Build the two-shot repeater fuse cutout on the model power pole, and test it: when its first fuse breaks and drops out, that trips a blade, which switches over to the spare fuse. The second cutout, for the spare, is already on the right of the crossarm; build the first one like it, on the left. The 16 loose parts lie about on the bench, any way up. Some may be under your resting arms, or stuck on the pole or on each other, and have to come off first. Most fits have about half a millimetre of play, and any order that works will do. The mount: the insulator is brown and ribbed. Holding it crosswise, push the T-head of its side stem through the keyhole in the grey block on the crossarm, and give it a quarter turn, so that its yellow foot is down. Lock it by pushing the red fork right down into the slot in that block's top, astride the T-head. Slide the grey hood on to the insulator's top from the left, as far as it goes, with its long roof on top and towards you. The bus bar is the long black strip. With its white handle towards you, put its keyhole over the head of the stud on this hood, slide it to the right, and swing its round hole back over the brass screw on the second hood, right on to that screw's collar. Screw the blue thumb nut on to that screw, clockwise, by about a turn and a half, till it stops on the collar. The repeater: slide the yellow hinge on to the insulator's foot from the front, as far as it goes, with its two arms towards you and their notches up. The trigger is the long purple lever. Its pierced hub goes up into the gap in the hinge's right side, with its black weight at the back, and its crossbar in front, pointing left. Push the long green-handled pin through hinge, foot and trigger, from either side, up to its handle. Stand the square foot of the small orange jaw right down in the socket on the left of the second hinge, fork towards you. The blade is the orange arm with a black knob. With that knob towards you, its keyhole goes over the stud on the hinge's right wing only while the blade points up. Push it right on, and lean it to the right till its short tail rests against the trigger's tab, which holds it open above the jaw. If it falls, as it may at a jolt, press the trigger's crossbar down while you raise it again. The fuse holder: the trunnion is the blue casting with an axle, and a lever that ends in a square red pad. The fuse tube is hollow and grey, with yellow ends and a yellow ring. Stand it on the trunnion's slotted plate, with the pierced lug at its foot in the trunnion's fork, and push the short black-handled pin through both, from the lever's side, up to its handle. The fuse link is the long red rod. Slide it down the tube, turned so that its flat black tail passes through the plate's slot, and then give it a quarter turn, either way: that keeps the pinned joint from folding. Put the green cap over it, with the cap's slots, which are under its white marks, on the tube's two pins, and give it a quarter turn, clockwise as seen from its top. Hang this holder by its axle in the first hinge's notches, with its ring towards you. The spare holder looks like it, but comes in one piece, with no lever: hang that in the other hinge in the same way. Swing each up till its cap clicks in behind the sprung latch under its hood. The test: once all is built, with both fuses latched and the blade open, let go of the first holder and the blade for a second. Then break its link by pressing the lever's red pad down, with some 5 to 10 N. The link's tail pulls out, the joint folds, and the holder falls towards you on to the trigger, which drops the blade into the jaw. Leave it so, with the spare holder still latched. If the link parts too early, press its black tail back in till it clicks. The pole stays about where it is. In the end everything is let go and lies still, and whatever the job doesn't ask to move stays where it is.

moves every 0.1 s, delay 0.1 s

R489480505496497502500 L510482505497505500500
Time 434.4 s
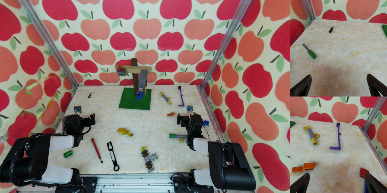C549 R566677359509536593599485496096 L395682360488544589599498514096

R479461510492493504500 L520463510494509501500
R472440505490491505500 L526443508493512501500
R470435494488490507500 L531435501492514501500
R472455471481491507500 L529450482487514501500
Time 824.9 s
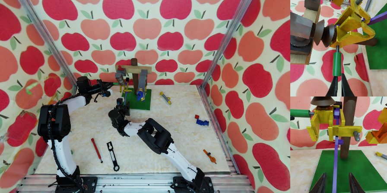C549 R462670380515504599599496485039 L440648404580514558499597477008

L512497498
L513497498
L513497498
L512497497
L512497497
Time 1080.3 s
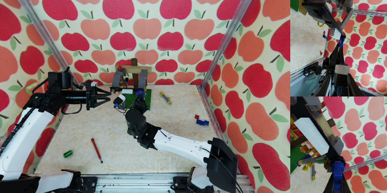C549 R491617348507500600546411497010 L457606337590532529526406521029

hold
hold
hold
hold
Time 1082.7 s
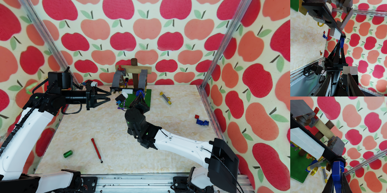C549 R490617348506501600567426496012 L457606337590532529526406521029

R501501499500500500524
R501501499500500500525
R501500499500500502519
R501497499502500504500
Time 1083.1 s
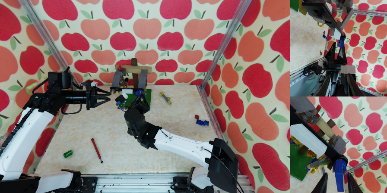C549 R490619348506503600564423498035 L457606337590532529526406521029

R501495499503500505500
R501493499503500506500
R500492499503500506500
R500491499504500506500
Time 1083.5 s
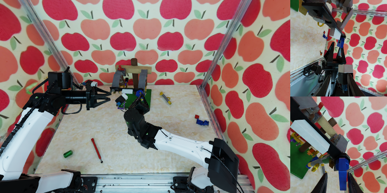C549 R490620348506504600563422499035 L457606337590532529526406521029

R500491499504500507500
R500490499504500507500
R500490499504500507500
R500490499504500507500
R500490499504500507500
R500490499504500507500
R500490499504500507500
R500492499503500506500
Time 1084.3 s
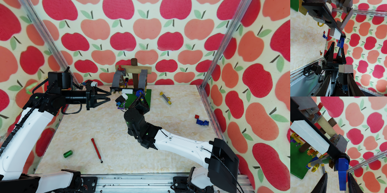C549 R490619348506503600564423498035 L457606337590532529526406521029

R500494499502500504500
R500495499502500503500
R500495499502500503500
R500495499502500503500
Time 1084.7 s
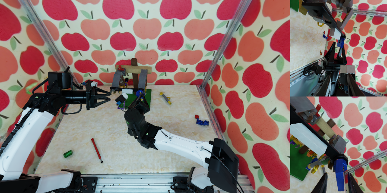C549 R490619348506502600566424497035 L457606337590532529526406521029

R500496499
R500497499
R500497499
R500497499
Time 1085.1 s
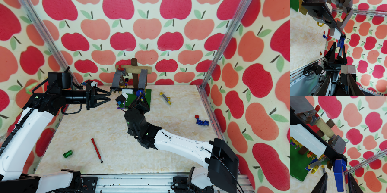C549 R491618348506502600566425497035 L457606337590532529526406521029

R500497499
R500497499
R500497499
R500497499
R500498500
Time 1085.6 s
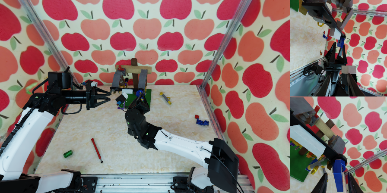C549 R491618348506501600567426496035 L457606337590532529526406521029

hold
hold
hold
R499499487
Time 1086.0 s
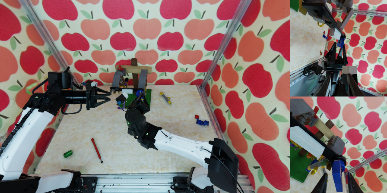C549 R491618348506501600568426496035 L457606337590532529526406521029

R497499475
R497500466
R498499464499501501500
R514510478495508504511
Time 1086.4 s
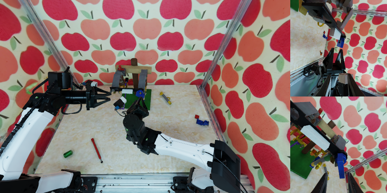C549 R489618339505501600567426497035 L457606337590532529526406521029

R526523491491513506511
R527524498491513505506
R534520498493515506500
R542516496494517507500
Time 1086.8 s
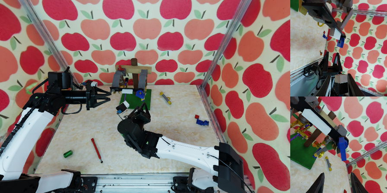C549 R494625337514509599571429497045 L457606337590532529526406521029

R545514495495518507500
R550509494497518507500
R553509493498518506500
R554510493498518504500
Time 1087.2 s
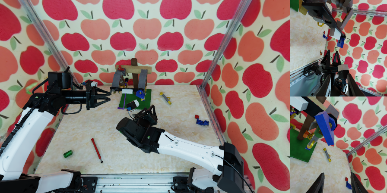C549 R506628336528516595576436488045 L457606337590532529526406521029

R555507494498519506500
R555506494498519508500
R547506495498517506500
R545512495496517508500
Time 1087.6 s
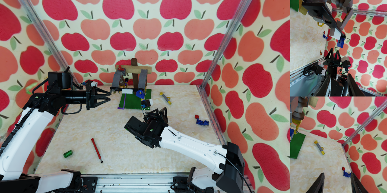C549 R521631336544521588578443474045 L457606337590532529526406521029

R544514496495517511500
R533512497495513508500
R530516498494514510500
R529520498493514512500
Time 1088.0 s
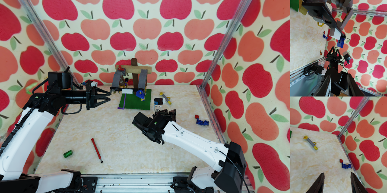C549 R531634336553528580580452464045 L457606337590532529526406521029

R533524502493518514500
R532526504494520514500
R529528506494521513500
R526528507495522513500
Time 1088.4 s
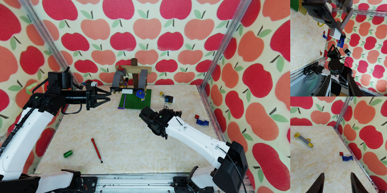C549 R541641339562540567578464449045 L457606337590532529526406521029

R526525508496522513500
R526522508498523513500
R526521508499523512500
R526521509499524511500
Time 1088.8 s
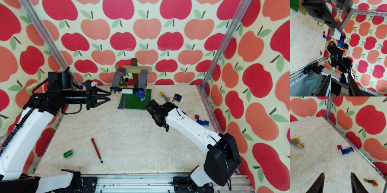C549 R549648344570550551568475432045 L457606337590532529526406521029

R526522508499524510500
R527522508500525509500
R528522506500525508500
R529523506500525508500
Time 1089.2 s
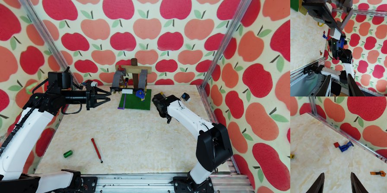C549 R557655349575557535551484416045 L457606337590532529526406521029

R531523504500525507500
R531523503500526507500
R532524503500526506500
R532525502500526505500
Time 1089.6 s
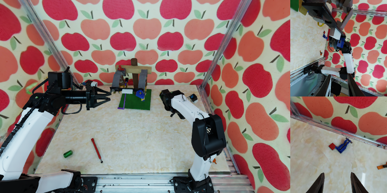C549 R567663354576562518528493404045 L457606337590532529526406521029

R533527499499526504500
R534527497499526504500
R534528495499527504500
R534528493499527504500
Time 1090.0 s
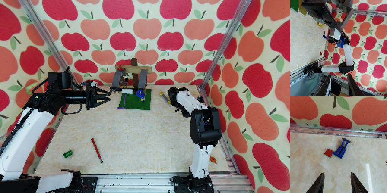C549 R577670357576565503506498400045 L457606337590532529526406521029

R532527491498525503500
R528524488497522503500
R522520487496519502500
R513512487495513501500
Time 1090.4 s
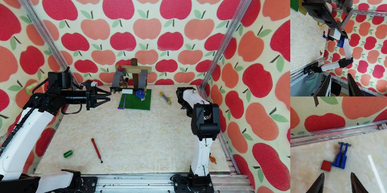C549 R589679359571569487478504402045 L457606337590532529526406521029

R510510487495511501500
R509509486494509501500
R511509486493509501500
R511510486492509501500
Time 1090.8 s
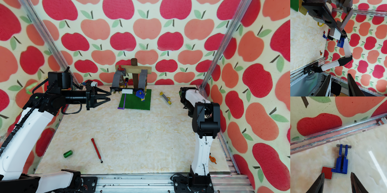C549 R592682358569570482469506405045 L457606337590532529526406521029

R509509486492508501500
R507508486492507502500
R507507485492506502500
R507506486492506502500
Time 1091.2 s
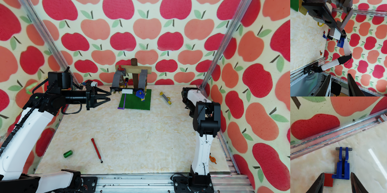C549 R594684358568570479464507407045 L457606337590532529526406521029

R506506486492505501500
R503505487491504501500
R501503487491503501500
R500502487491502501500
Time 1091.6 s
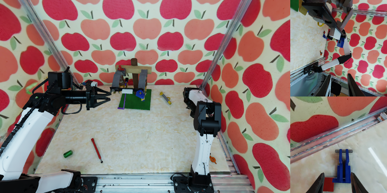C549 R596685358567571477461508408045 L457606337590532529526406521029

R500502486491502501500
R500501486490502501500
R500501486490501501500
R500501486490501501500
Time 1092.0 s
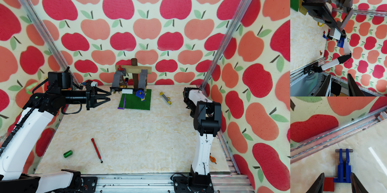C549 R596685358567571477460508409045 L457606337590532529526406521029

R500502486490501501500
R500502486490501501500
R500502486490501501500
R500502486490501501500
R500502486490501501500
R501501487491501501500
R501499489493501501500
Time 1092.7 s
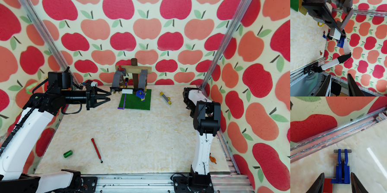C549 R596686357566570474460504409045 L457606337590532529526406521029

R501498492495501501500
R500497494497501501500
R500498495497500500500
R500499494497500500500
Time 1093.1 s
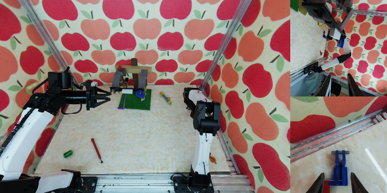C549 R596686356566570473459503409045 L457606337590532529526406521029

R500498494497500500500
R500499494497500500500
R500498494497500500500
R500499494497500500500
R500499494497500500500
R500498494497500500500
R500499494497500500500
R504504492497500500500
R508509490497500500500
R511513489497499500500
R512513490497499499500
R510509493
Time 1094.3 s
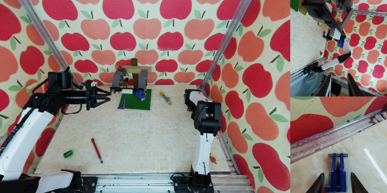C549 R598690354565570470458501409045 L457606337590532529526406521029

R509506495499497498500
R509505495499497498500
R509502496499497498500
R510499497499498498500
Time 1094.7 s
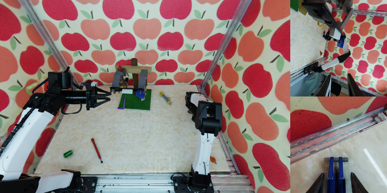C549 R600694353565570471458500409045 L457606337590532529526406521029

R510499496499498498500
R509499495499498498500
R507498495498498497500
R505495497499498497500
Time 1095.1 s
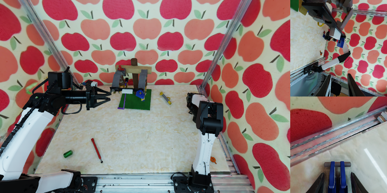C549 R602695352564571471458501409045 L457606337590532529526406521029

R504493497499498497500
R504493497498498497500
R503493496498498497500
R503493496498498497500
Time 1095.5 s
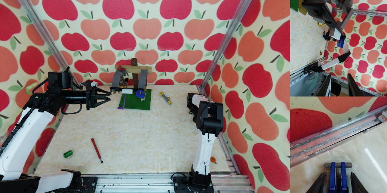C549 R602696353564571471458501409045 L457606337590532529526406521029

R503493496498498497500
R503493496498498497500
R503493496498498497500
R503493497498498498500
R502493498
R501494499
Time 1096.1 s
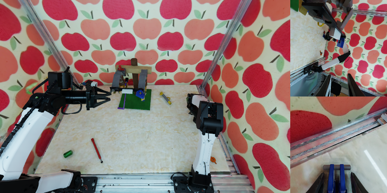C549 R602695352566569471459500409045 L457606337590532529526406521029

R501494500
R501494500
R500494500
R500494500
R500494500
R500494500
R500494500
R500494500
R500495500
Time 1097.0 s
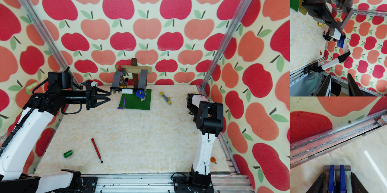C549 R603695352566569471460500409045 L457606337590532529526406521029

R500497499
hold
hold
hold
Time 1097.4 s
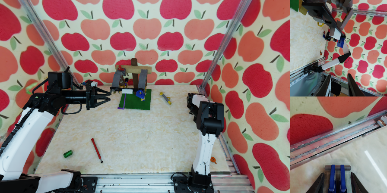C549 R603694352567569471460501409045 L457606337590532529526406521029

R500500499500500500460
R500500499500500500460
R500500499500500500474
R500500500500500500480
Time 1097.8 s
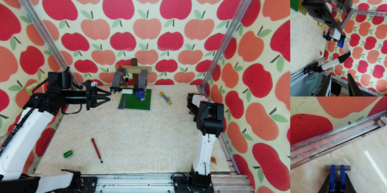C549 R603694352567569471460501408021 L457606337590532529526406521029

R500500500500500500480
R500500500500500500480
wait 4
R499486501
R498473501
R496462503500498500490
R493456506502496500490
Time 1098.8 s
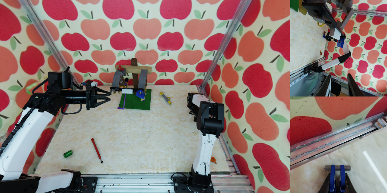C549 R603690351567569470460500408021 L457606337590532529526406521029

R480467509501489501490
R466481512500483502490
R467494512499483502490
R464502512499482502490
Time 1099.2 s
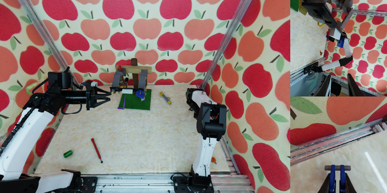C549 R597681353569570479469501405021 L457606337590532529526406521029

R464504514501481503490
R470502513502484502490
R465500515503482503490
R461500515504480503490
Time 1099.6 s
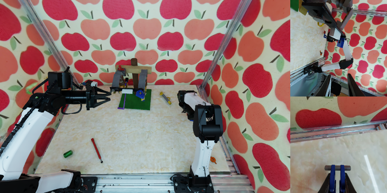C549 R586681354571570490488498401021 L457606337590532529526406521029

R468502512503484503490
R463502512503482503490
R460502512504480504490
R468503509503484504490
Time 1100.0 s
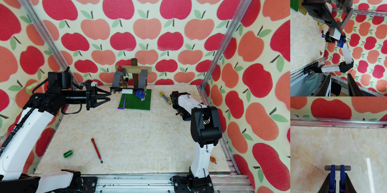C549 R576681355571571503507498400021 L457606337590532529526406521029

R462501509503481504490
R459502510504480504490
R466504507503484504490
R461503506503481504490
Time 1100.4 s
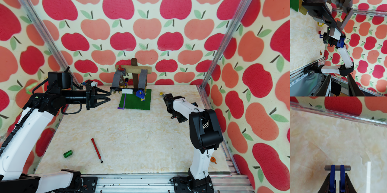C549 R565681354568571516526497403021 L457606337590532529526406521029

R458503505503480504490
R467503504503484504490
R461502504503481505490
R458503502504479505490
